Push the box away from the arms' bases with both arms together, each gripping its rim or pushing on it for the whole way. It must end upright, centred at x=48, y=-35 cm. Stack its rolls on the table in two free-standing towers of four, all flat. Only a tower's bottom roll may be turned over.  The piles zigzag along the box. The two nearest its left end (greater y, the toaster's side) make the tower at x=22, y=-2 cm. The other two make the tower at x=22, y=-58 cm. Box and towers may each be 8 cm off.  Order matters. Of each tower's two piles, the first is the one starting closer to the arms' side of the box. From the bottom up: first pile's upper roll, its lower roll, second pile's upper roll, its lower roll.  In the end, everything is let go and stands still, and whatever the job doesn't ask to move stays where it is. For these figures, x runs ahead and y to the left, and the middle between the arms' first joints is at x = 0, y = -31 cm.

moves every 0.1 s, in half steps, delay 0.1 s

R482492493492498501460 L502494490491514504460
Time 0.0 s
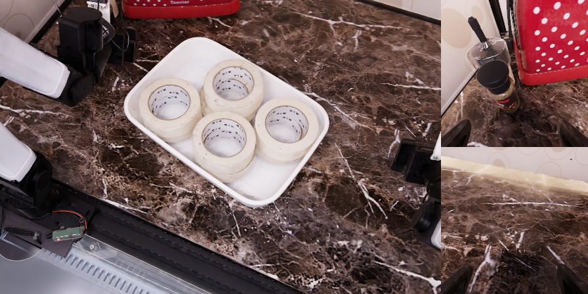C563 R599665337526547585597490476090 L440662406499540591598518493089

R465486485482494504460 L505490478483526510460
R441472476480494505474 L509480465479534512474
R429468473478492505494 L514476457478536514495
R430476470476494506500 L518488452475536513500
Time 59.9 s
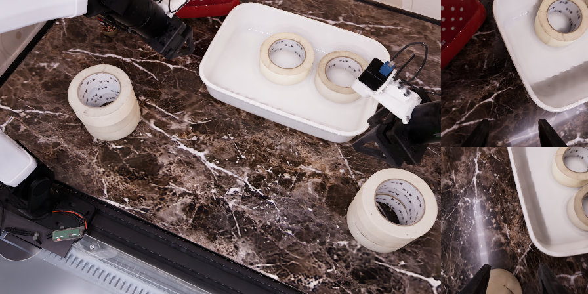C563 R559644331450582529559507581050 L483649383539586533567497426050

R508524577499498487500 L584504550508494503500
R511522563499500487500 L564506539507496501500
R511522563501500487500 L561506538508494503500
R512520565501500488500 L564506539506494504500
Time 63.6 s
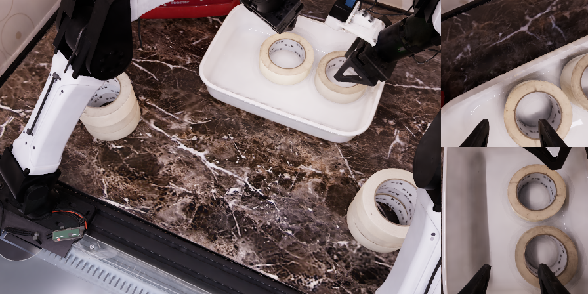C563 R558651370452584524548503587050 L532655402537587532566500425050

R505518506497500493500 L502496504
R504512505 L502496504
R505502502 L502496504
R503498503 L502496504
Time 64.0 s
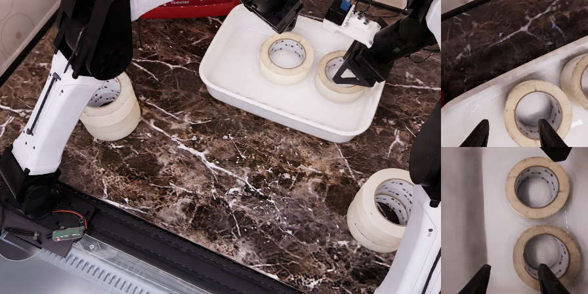C563 R558654371454586522548503588050 L532655402537587532566500425050

L502496504
L501496502
hold
hold
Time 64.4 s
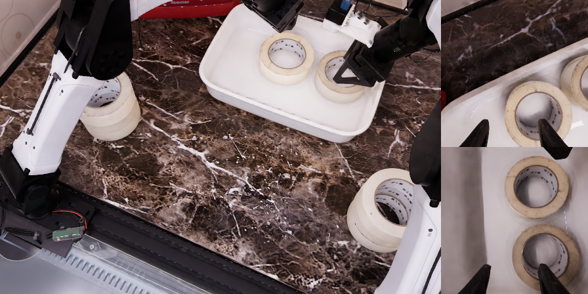C563 R559653371455586522548502588050 L532654403537587533566500425050

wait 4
R500524515506500499500 L507518510503500497500
R499546531510500498500 L511536519507500492500
R499576527508500499500 L510566517506500493500
R497596517 L506588513
R497574508 L508556512504502494500
R499560507 L508548512504502494500
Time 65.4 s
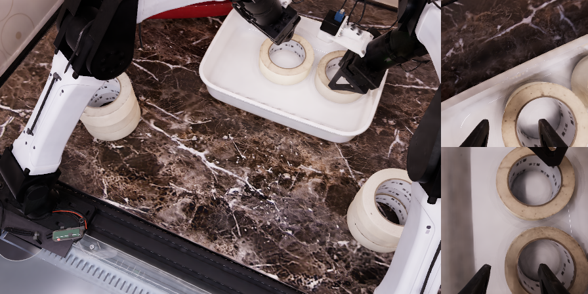C563 R558664373455586523548502588050 L532665403537587533566500425050

R500550509504502500500 L507544510505502496500
R499550503 L502546505
R497548497498500501500 L498552501500502500500
R497540493 L494544501
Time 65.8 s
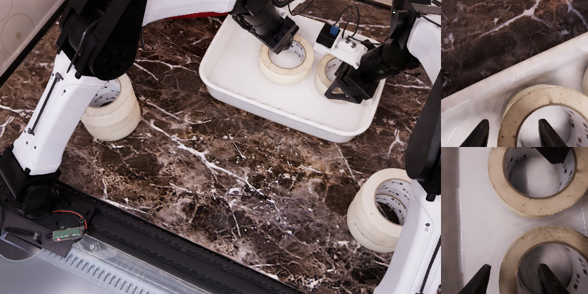C563 R558672373455586524548501588050 L532672403538586533566500425050

R496532491496500502500 L494532501499502503500
R496522491496500502460 L496520500498502501460
R497516493496500502460 L498512501500502500460
R497514493498500501468 L498510501500502500468
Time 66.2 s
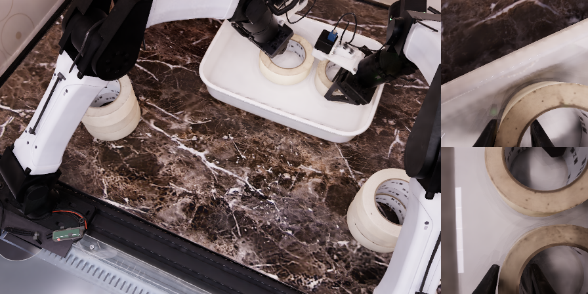C563 R558674373455586523548502588024 L532675403537587533566500425025

R499516494498502501476 L498510501500502500476
R499516494498502501476 L496510502500502500475
R499516494498502501476 L497510503500502500475
R499496483492502501490 L489492496497502503490
R496478471487500501490 L483474490494502507490
R498438475490500502490 L465434485495502504490
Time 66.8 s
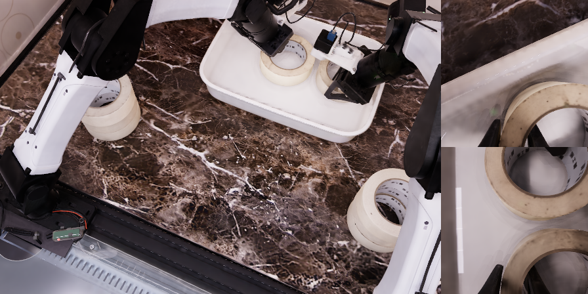C563 R558673372455586522548503588024 L531675402536588532566500425025

R498400481492502501490 L451394484500502500490
R500370485501506502490 L429368479504502494490
R503354481509510500490 L410350479510502489490
R501384478509508500490 L432378489510500487490
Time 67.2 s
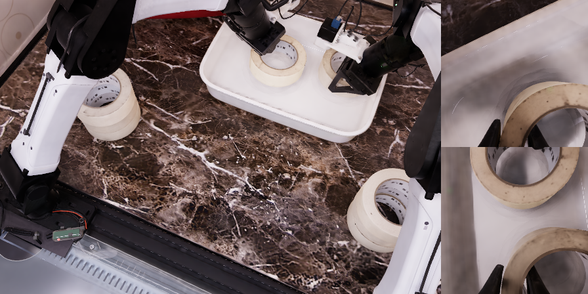C563 R558664371455587519549507587023 L524668398532590530566501425025

R504394465508510499490 L438408488508502488490
R505406458508510499490 L440440483505504491490
R507410447508510499490 L423456469500506496490
R505428456509508500490 L446450482503504492490
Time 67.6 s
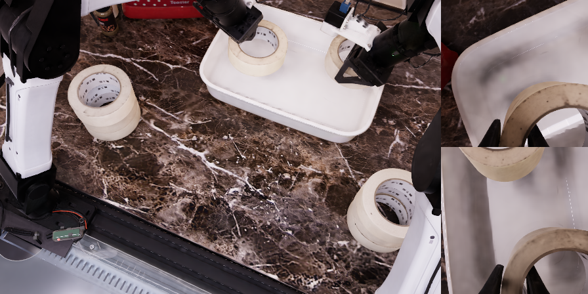C563 R558652366456587521552505585023 L512658395532589531567501426025

R508438448507508501490 L450438485508504488490
R511448440507510501490 L444438481508504488490
R509448426504512500490 L426444472506506489490
R508450448509510500490 L448448486506504489490
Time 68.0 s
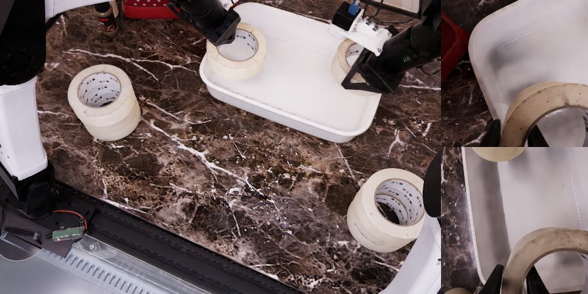C563 R558646357457587522555507583023 L502655392532590531567501426025

R506448449511508500490 L449448483508504488490
R507458442511508500490 L445452479506506489490
R508464424506510499490 L424456468505506491490
R507464447509508500490 L445454481505506491490
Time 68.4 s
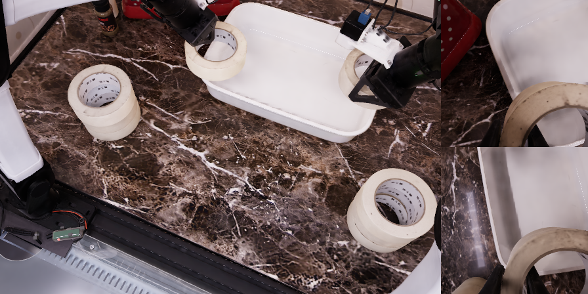C563 R559641348457587523558507581023 L491651389533589531568501426025

R508464448511508500490 L446454478507506490490
R508474439511510500490 L443460471505508491490
R506480421507510501490 L424464462501506493490
R506476445509508500490 L444464473503506492490
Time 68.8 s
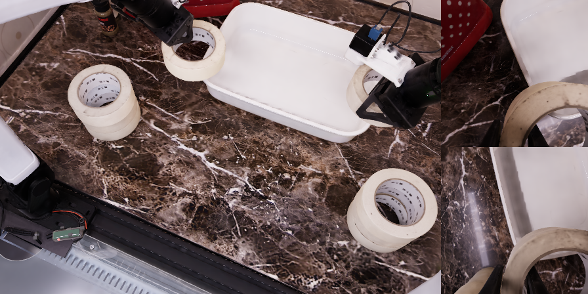C563 R560639338459588525562507579023 L481647386533589532568501426025

R506476449511508500490 L446466472503506492490
R504486441508508499490 L441474467501508493490
R504494421506510499490 L421476461499506494490
R503488444508506499490 L444476468502508495490
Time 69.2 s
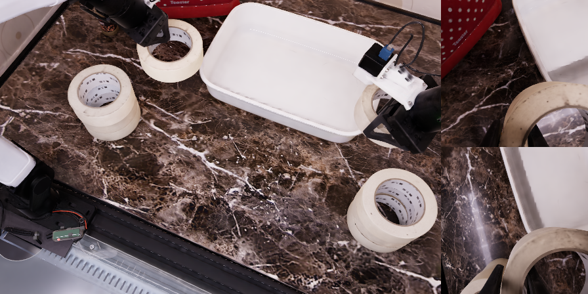C563 R561638327460587528566506575023 L469644382533588533569501427025

R503490444508506499490 L447478465503510492490
R504500439508506499490 L443484462501510493490
R504508421506508499490 L425488455499508494490
R503500442508504499490 L447486465502508495490
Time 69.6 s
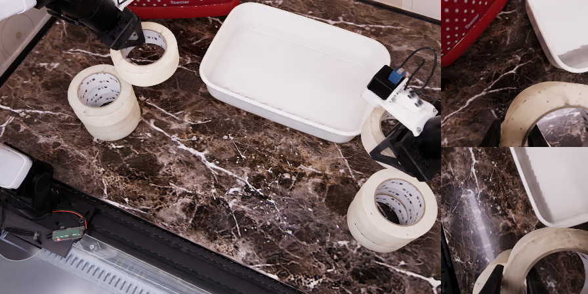C563 R562638318462587530569506572023 L460642379534588533569501427025

R500500447508502499490 L453490464503510492490
R499506450508502499490 L458496464501512493490
R499512444507502501490 L451500463501510493490
R497506449507502501490 L458494466501510493490
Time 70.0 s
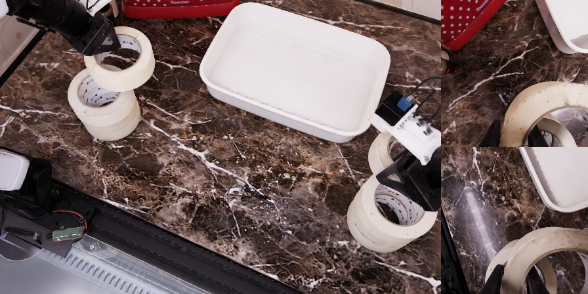C563 R563640308464588532573504569023 L448642376533588534570501428025

R495504460507500501490 L473494468503512492490
R492504468507500501490 L481496471501512493490
R492504473507500501490 L486498473501512493490
R491502475508500503490 L489498476501510493490
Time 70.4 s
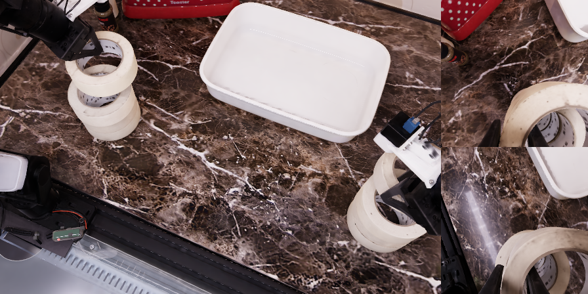C563 R564640303466588533574503567023 L442642373533588533569501427025

R493500479508500503490 L492498477503508492490
R491502480506500504490 L494496476503508492490
R489502481506500504490 L493496479502508490490
R488502483508500503490 L494496481502508490490
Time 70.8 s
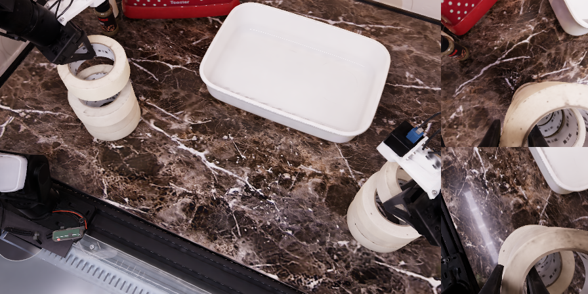C563 R565641300467588534575503566023 L439643372533588533568501427025

R488500488508500503490 L501496482502508490490
R489498494508498503490 L507496482503508492490
R489498496508498503490 L511494484503508492490
R490498498508498503490 L511494486503506492490
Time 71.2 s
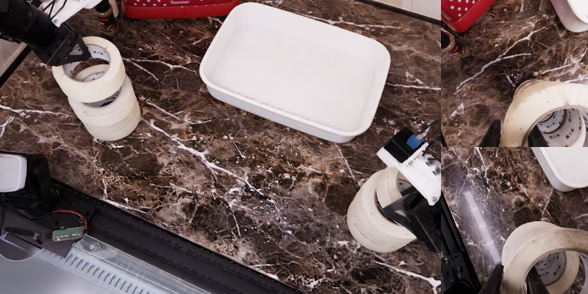C563 R565641299467588534576503565023 L438643372534588532568501426025

R490498498508498503490 L511494486502506490490
R490498498508498503490 L511494486502504490490
R490498498508498503490 L511494486502504490490
R490498498506498504490 L510494487503504492490
R490498498506498504490 L510494487503504492490
R490498498508498503490 L510494487503504492490
R490498498508498503490 L510494487503504492490
R491498500508498503490 L510494487503504492490
R491498500508498503490 L510494487503504492490
R491498500508498503490 L509494490503504492490
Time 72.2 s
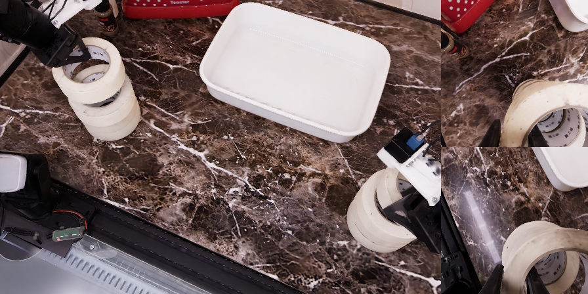C563 R565641299467588534576503565023 L438643371535588533567501426025

R491498500508498503490 L506496495501504493490
R491498500508498503490 L504500498
R491498500506498504490
R494496501
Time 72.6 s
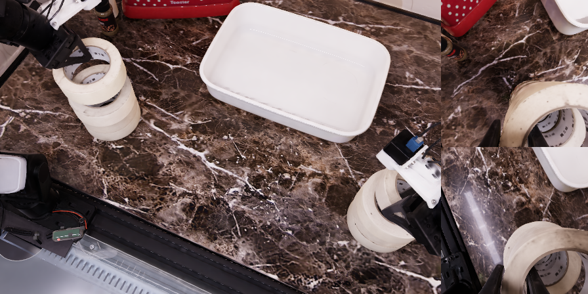C563 R564641298466587535575503566023 L439642370538586533566500425025

R496498502
hold
hold
hold
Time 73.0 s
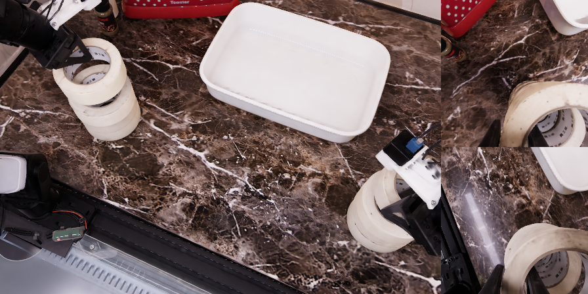C563 R564641298465587536575502566023 L439642370538586533566500425025

hold
R494516505 L504518498497500503490
R491532509 L505534498495500509490
R493540508 L504542500497500508490
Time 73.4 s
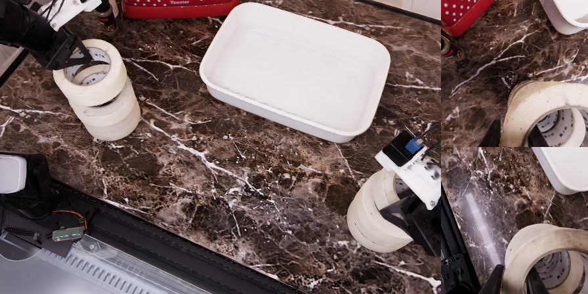C563 R563643298464586535575504566023 L440644369538587531565498424025

R499536512 L501540506501498506490
R504524514505504496490 L495528513504494505490
R506518513505502496490 L497518517506496504490
R505516511503502497528 L497506517506496504526
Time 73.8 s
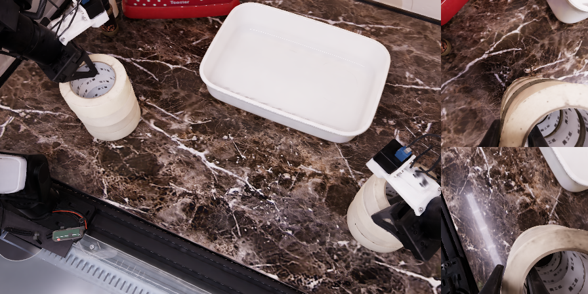C563 R562647298464586536575504566023 L440650368538588529565497424025

R504514509501500497528 L498506514504496505526
R503498507499500498524 L497490512504496505523
R502476505 L496472511502496505500
R502442504 L495442509502496505500
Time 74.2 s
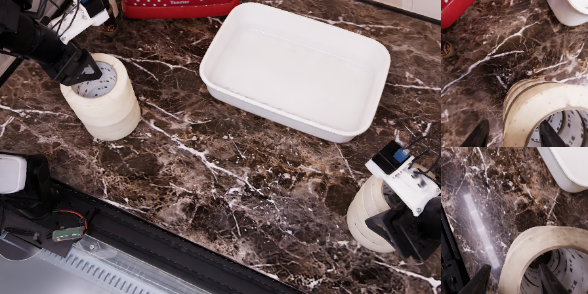C563 R562648299465586537575502566050 L440649369538588530565498424050

R502414504 L495414509502498505500
R499418498 L495418502501498506500
R494438492493500503500 L495438494496498506500
R490472487489500505500 L494474487492498506500
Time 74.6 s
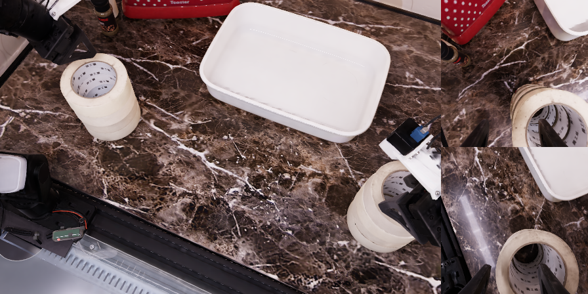C563 R564634301467585541575498566050 L441635371538586535565502424050

R492490488489502505500 L494492487490498507500
R494496492493502503500 L494500492493498508500
R498496495 L494498496496498506500
R499496498 L494496501501498506500
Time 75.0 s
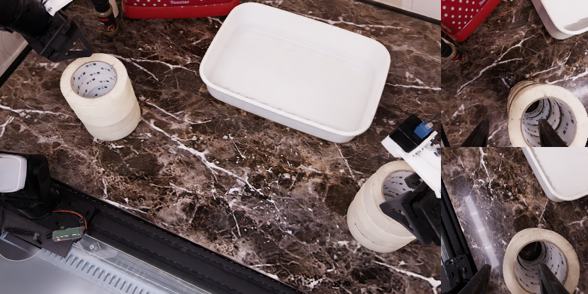C563 R563633300465586538575501566050 L441635369538587531565499424050

L495494502501496506500
L495494504501496506500
L495494504501498506500
L495494502501498506500
L494494505501498506500
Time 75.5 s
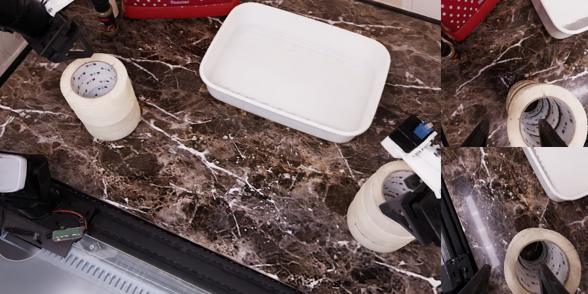C563 R563633300465586538575501566050 L441635369538587531565498424050

L494494505501498506500
L494494505502498505500
L494494505502498505500
L494494505502498505500
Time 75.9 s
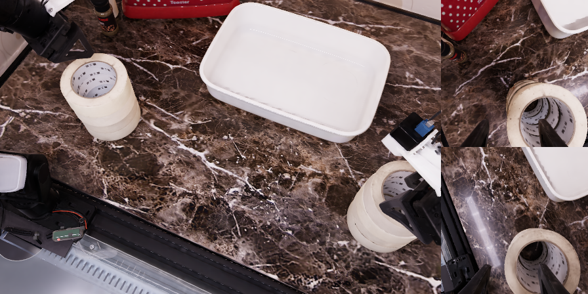C563 R562633300465586538575502566050 L441635369538587530565498424050

L495494504502498505500
L495494504502498505500
L494494505502496505500
L495494504502498505500
L495494504
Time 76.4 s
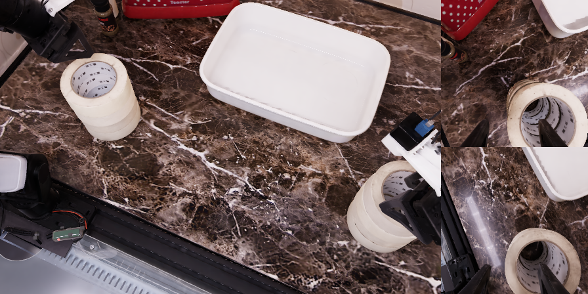C563 R563633300465586537576502565050 L440635369537588531565499424050

L495492504
L495492504
L495492504
L495494504
L495494504
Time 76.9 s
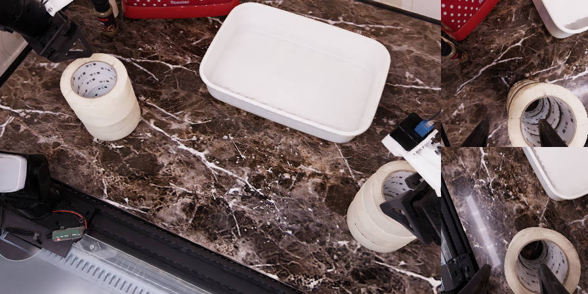C563 R563633300465586537576502565050 L440635369537588531565499424050

L496496502
hold
hold
hold
hold
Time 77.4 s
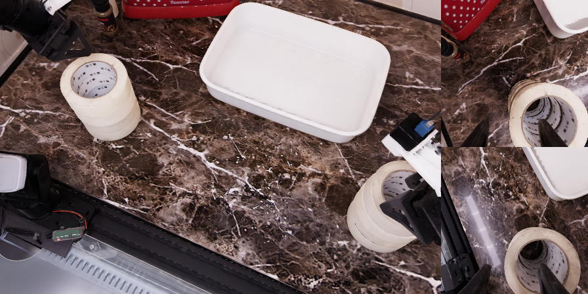C563 R563633300465586537576502565050 L440635370536588531565500424050

hold
hold
hold
hold
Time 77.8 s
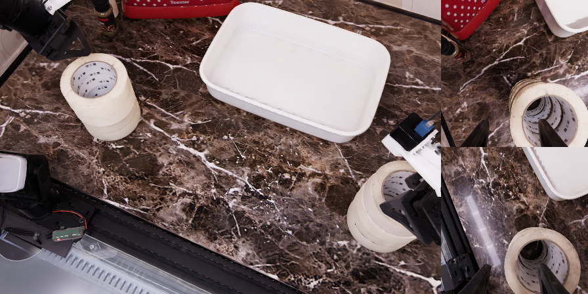C563 R563633300465586537576502565050 L440634370535588532566501425050

hold
hold
hold
hold
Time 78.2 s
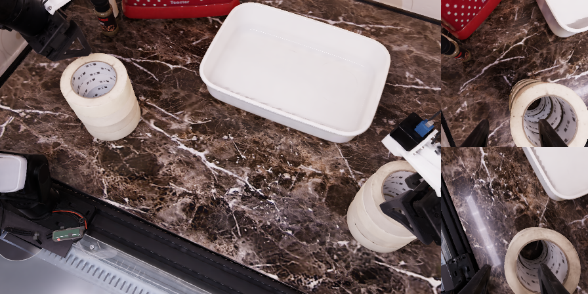C563 R563633300465586537576502565050 L440634370535588532566501425050

done
